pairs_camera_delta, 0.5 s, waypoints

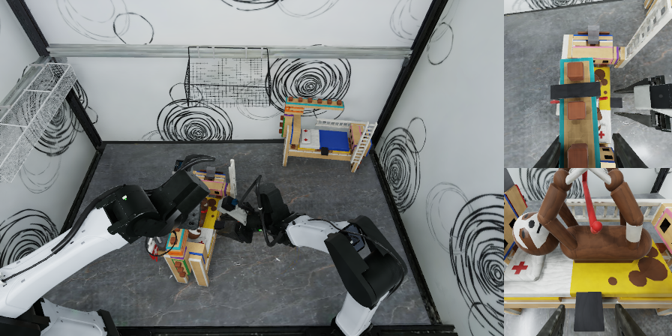R -86 168 866, -89 17 42, 15 -76 63, 44. L -164 97 717, 3 1 100, 99 11 -3, 45. Camera 897, 1 -64 -77

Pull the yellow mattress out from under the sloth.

R: position x=+0 y=-1 z=-3 rotation rx=+0.2 ry=-0.7 rz=-0.1 grip=+1 | L: position x=+1 y=-2 z=-4 rotation rx=+0.2 ry=+2.0 rz=-1.0 grip=-1
